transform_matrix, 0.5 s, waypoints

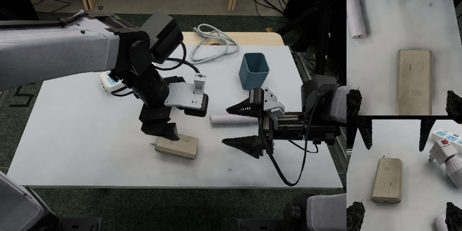R 214 -133 106, 22 91 -35, 98 -21 6, 78. L 223 -16 108, -5 -44 -89, -98 20 -4, 82. Camera -70 -5 567, 56 0 -83, 0 -100 1
right matrix: 0.018 0.976 0.216 0.214 0.354 -0.208 0.912 -0.133 0.935 0.060 -0.349 0.106; gripper: 0.078
left matrix: -0.198 -0.979 -0.054 0.223 -0.874 0.201 -0.443 -0.016 0.445 -0.040 -0.895 0.108; gripper: 0.082

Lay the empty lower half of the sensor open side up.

right matrix: 0.034 0.983 0.180 0.199 0.318 -0.181 0.931 -0.136 0.947 0.026 -0.319 0.115
left matrix: -0.206 -0.978 -0.030 0.215 -0.971 0.208 -0.114 -0.009 0.118 0.006 -0.993 0.074
